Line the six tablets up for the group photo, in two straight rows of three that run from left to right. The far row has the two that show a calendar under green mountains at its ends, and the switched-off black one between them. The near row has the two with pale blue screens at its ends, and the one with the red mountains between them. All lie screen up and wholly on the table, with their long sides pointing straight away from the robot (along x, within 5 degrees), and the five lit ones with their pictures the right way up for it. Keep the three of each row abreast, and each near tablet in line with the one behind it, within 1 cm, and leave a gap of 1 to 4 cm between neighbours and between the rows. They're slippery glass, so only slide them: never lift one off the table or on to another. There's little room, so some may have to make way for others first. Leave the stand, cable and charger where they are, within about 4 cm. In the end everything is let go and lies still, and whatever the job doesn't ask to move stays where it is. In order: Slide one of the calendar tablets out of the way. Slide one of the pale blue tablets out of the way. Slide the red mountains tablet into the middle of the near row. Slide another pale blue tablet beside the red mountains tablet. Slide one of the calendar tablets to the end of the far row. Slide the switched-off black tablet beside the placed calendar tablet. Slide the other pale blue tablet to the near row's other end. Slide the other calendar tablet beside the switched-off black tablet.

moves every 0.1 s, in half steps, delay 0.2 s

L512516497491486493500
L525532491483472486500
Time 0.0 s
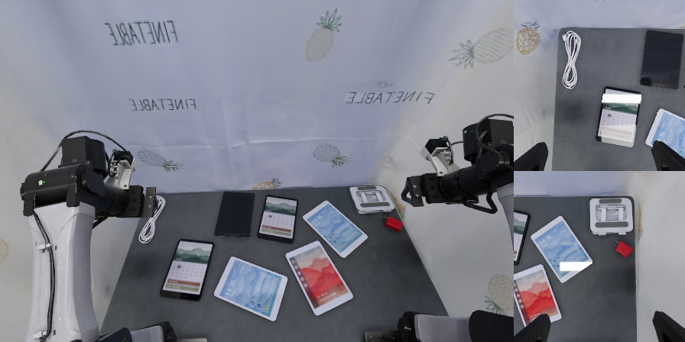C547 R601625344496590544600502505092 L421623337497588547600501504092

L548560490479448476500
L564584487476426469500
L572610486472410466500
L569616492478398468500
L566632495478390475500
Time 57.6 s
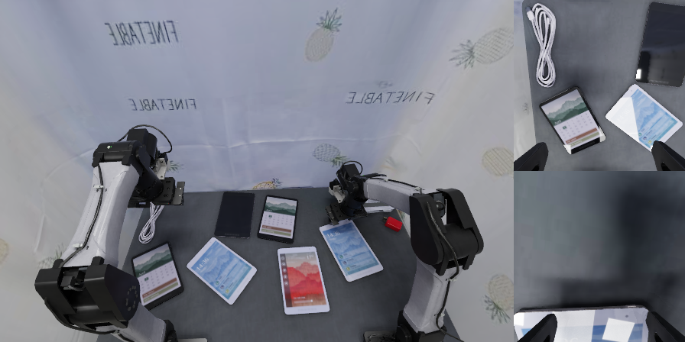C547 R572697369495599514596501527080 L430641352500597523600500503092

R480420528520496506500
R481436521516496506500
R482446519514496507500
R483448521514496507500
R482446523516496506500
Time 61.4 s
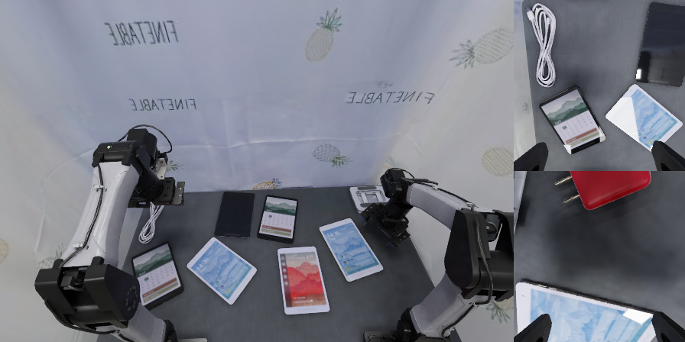C547 R597690350497600504551505414090 L430641352500597523600500503092

R497554484494522496500
R488550483494512496500
R487546484494506496500
R488542483492504497500
R492540482492502497500
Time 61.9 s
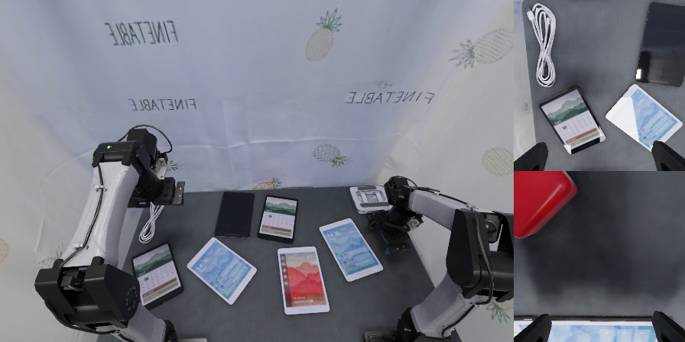C547 R598695348498600504529505404090 L430641352500597523600500503092

R493536479490502498500
R491534475490500498500
R493532475490500498500
R495532474490500498500
R498528475490500498500
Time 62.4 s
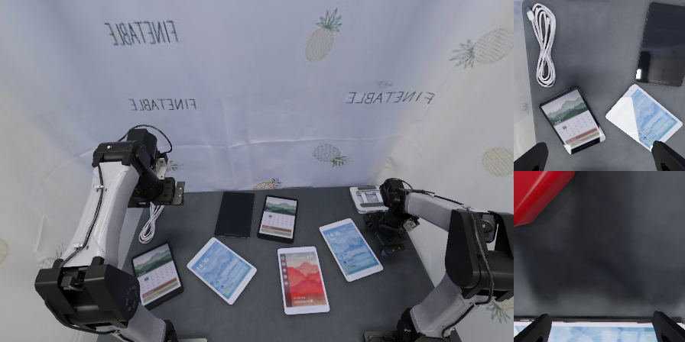C547 R596696348498600505528505404090 L430641352500597523600500503092

R498526475492500497500
R498524475493500499500
R498522475493500499500
R499518478495500498500
R499516483
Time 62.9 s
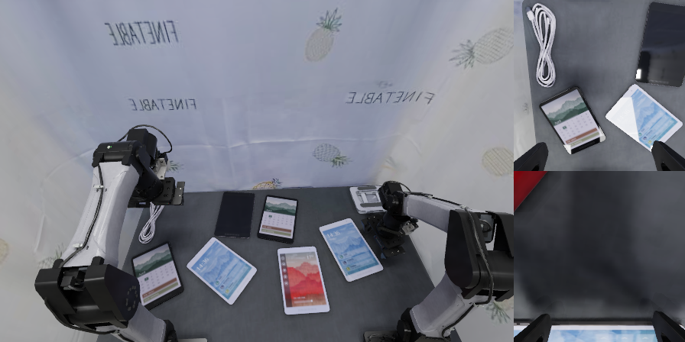C547 R595698346498600503528504404090 L430641352500597523600500503092

R500516485
R500514485
R500514485
R500514485
R500514485
R500514485
R500514485
R500514485
R501512487
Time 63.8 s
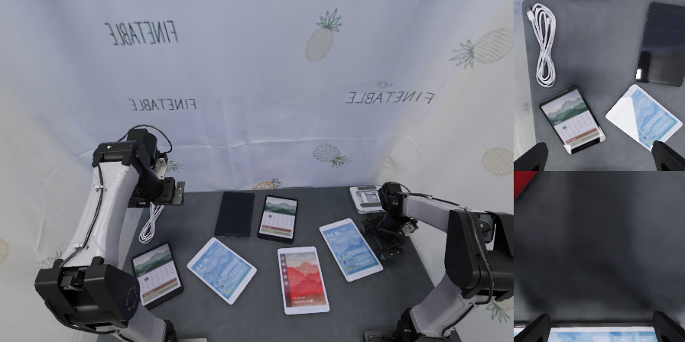C547 R595698345498600503528503404090 L430641352500597523600500503092

R501508493
R503504497
R504502498
R503502497
R503502497
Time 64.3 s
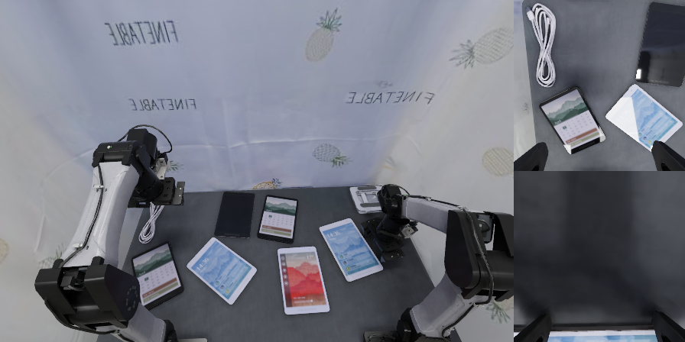C547 R595700344498600502528502404090 L430641352500597523600500503092

R503502497
R503502497
R503502497
R501502497
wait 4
R501504497
R501504497
R501504497
hold
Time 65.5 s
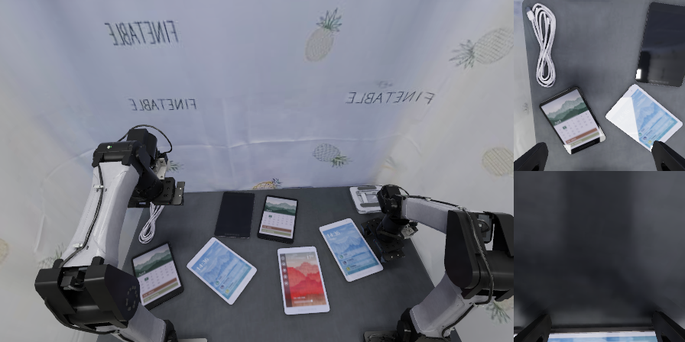C547 R595700343498600501528502404090 L430641352500597523600500503092

R497500499
R494500496498502501500
R488500492498506501500
R483500490500510500500
R476500484500516500500
R472500481501520502500
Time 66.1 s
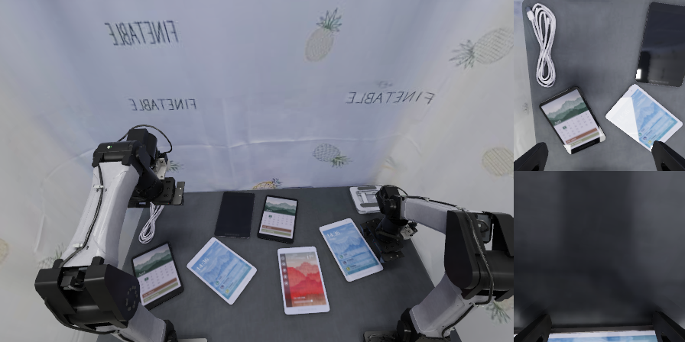C547 R594700343499600501527501404090 L430641352500597523600500503092

R470502480499520503500
R471502482499520503500
R474502485499516503500
R477502486499514503500
R483502490499508503500
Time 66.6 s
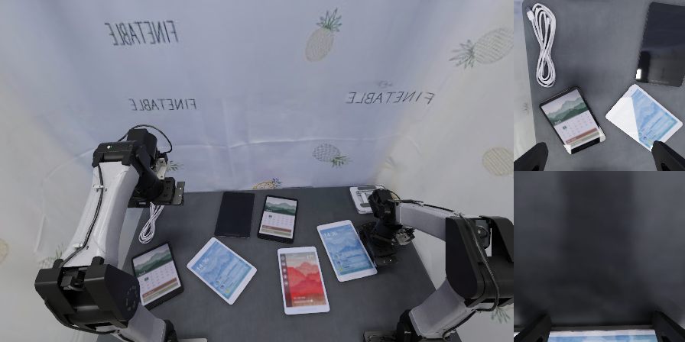C547 R590700340500600502518502402090 L430641352500597523600500503092

R486502493497504503500
R498492496
R512482497495500504500
R514460498495500504500
R514440498495498504500
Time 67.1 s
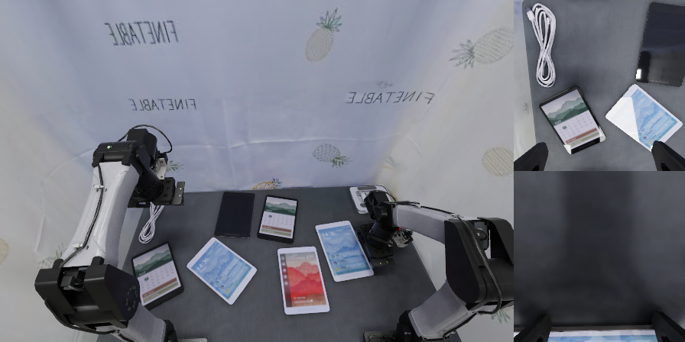C547 R588700339501600502515502401090 L430641352500597523600500503092

R498434516495476504490
R483442525491452504490
R459466546488416503494
R440492563484386503500
R430510574481368502500
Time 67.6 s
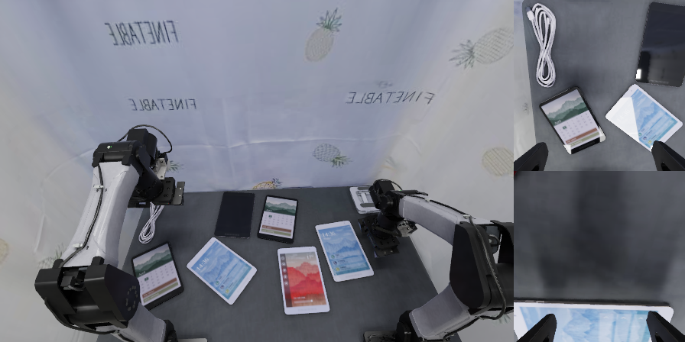C547 R588690344501600505524504403081 L430641352500597523600500503092

R430514580483360501500
R431508582486358502500
R432508584488358503500
R437518575486366502500
R443530569486374502500
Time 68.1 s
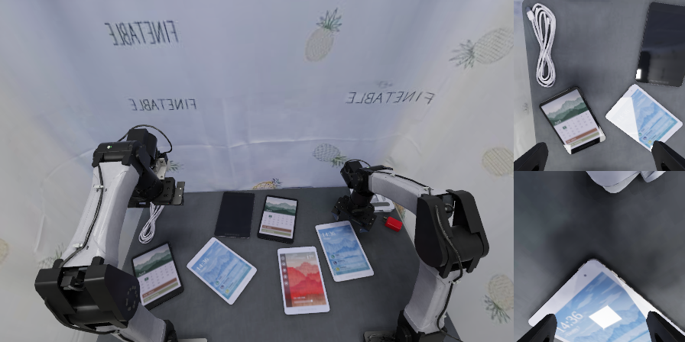C547 R574690363500600501585501448081 L430641352500597523600500503092

R459536542485402500500
R474536520485426500500
R489532496489454500500
R495528489494472502500
R499532483497484503500
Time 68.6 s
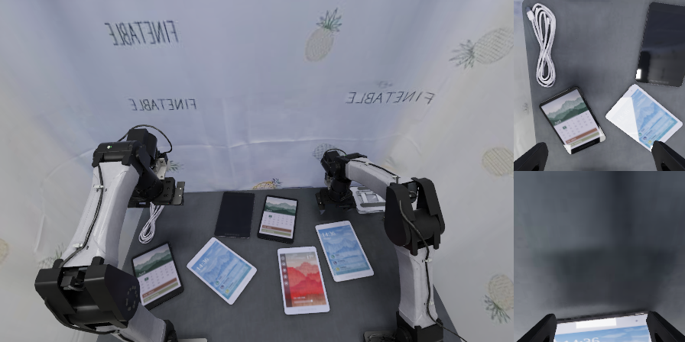C547 R565693377500600499600500506081 L430641352500597523600500503092

R498534481497490503500
R496520491502492506500
R493508503507494506500
R492500506508496508500
R493502503505496507500
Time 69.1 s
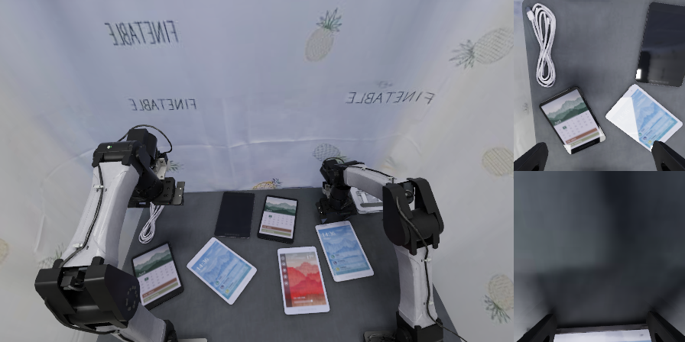C547 R566700372502600495599499513081 L430641352500597523600500503092

R494502501505496507500
R495502498502496506500
R495502498501496506500
R494502496500496504500
R496502495500496504500
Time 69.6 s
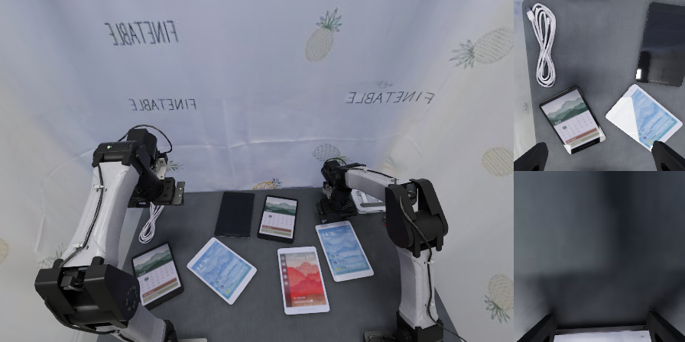C547 R566700372501600498599500513081 L430641352500597523600500503092

R496502495500496504500
R496502495498496505500
R496502495498496505500
R496502495498496505500
R496502495498496505500
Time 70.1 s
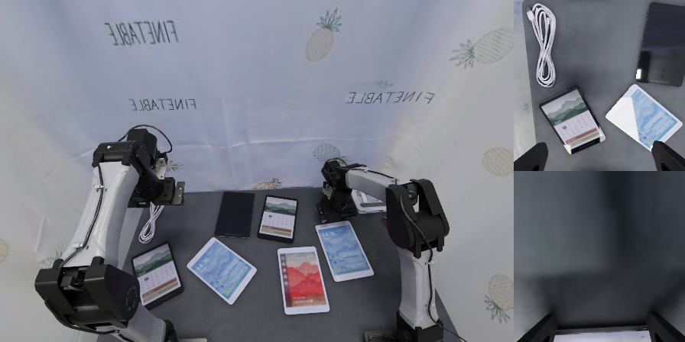C547 R566700372500600499599500513081 L430641352500597523600500503092

R496502495498496505500
R496502495497496503500
R496502495497496503500
R496502495497496503500
R496502495497496503500
R496502495497496503500
R498502494497496503500
R498502494497496503500
R498502494
R498504494
R498506494
R498506494
R498506494
R498504490
R499502487
R502502480497500503500
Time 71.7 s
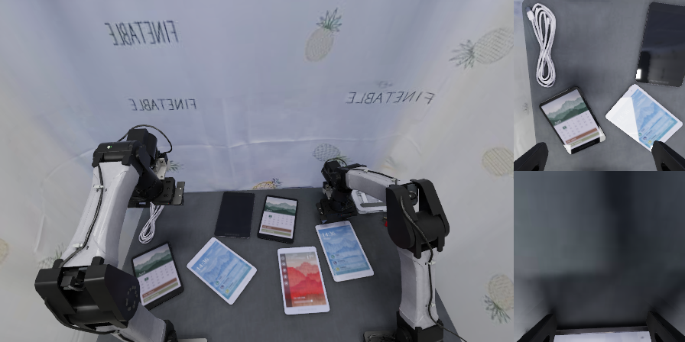C547 R566700372500600499599500514081 L430641352500597523600500503092

R505500472496504502500
R508502464496506502500
R512500458496508502500
R513500451498510501500
R515500445498514501500
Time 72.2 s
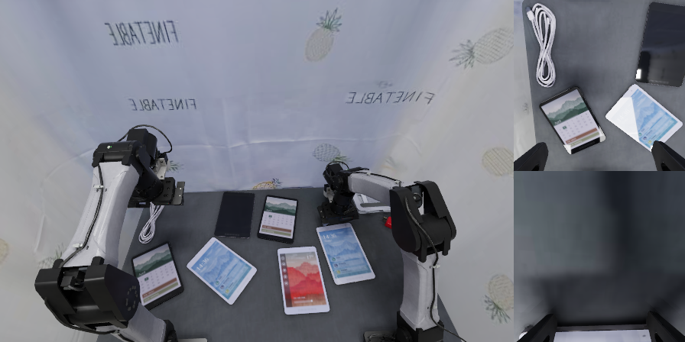C547 R567700368499600499599501514081 L430641352500597523600500503092

R515500443498516501500
R515500445498516501500
R512500453500516500500
R511500460500514500500
R507500471500514500500
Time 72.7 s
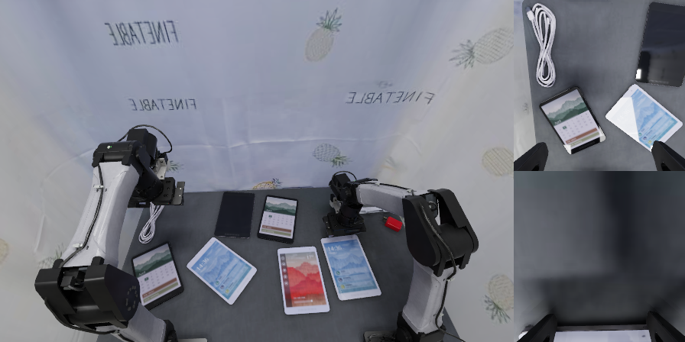C547 R569700356499600498600501510081 L430641352500597523600500503092

R506500478500512500500
R503500486500510500500
R502500488500508500500
R501500493498508501500
R501500493497508499500
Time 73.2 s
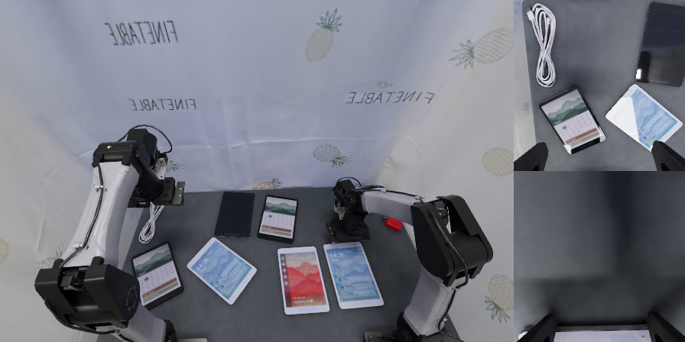C547 R571700351499600499600501506081 L430641352500597523600500503092

R501500493497508499500
R501500493497508499500
R501500493497506499500
R501500493497506499500
R501500493497506499500
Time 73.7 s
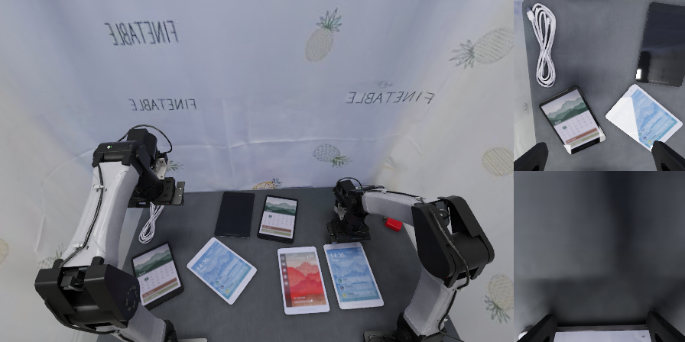C547 R571700350499600499600501505081 L430641352500597523600500503092

R501500493497506499500
R501500493497506499500
R501500493497506499500
R501500493497506499500
R500500496
R500500496
R500500496
R501500493497502499500 L519506503495518504500
R502500488497506499500 L537514506490536507500
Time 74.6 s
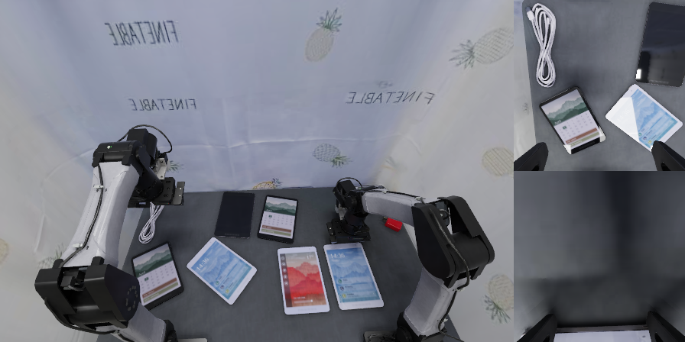C547 R571700350499600499600501503081 L430641352500597523600500503092

R501500487497506499500 L572534525488568512500
R501500487497506499500 L593552544487592516500
R499498492 L610570553487606516500
R500498496 L613578555491610515500
R501496502496500500500 L615582559496612511500
